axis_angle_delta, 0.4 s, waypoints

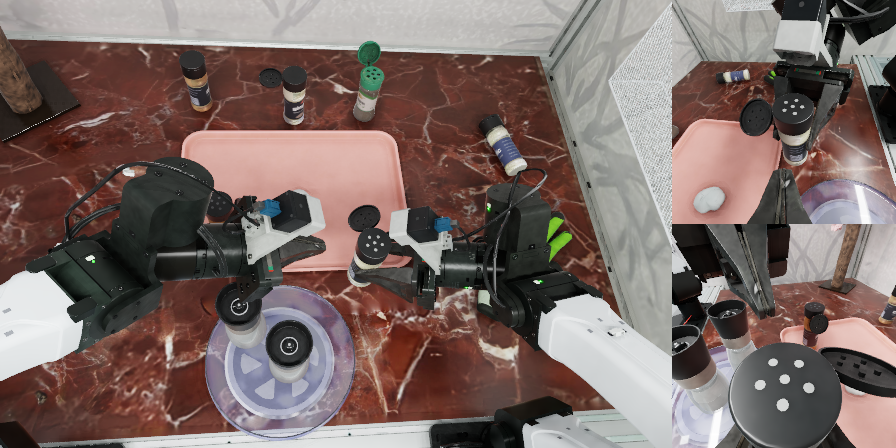R 229 -109 151, 20 94 -28, 98 -21 -1, 37. L 225 -39 200, 18 -91 -38, -98 -17 -6, 0. Camera 7 -1 711, 43 -11 -89, -6 -99 10

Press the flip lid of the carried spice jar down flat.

right position: -0.8 0.1 0.9; rotation: 0.35 -0.38 0.86 3.3; gripper: 0.0
left position: 2.6 -0.5 -2.1; rotation: 0.10 0.29 -0.95 9.3
